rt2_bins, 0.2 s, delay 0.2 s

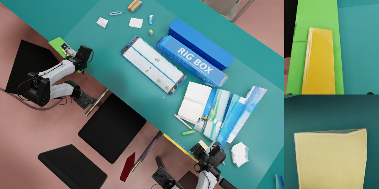R 265 -408 34, 21 -2 -98, -9 -100 0, 93. L 169 573 55, 4 75 -66, 100 -5 0, 75. Camera 160 -37 1091, 11 11 -99, 68 -73 -1

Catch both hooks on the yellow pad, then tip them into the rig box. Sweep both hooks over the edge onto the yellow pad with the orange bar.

0 128 128 128 128 128 128 0 128 128 128 128 128 128 54
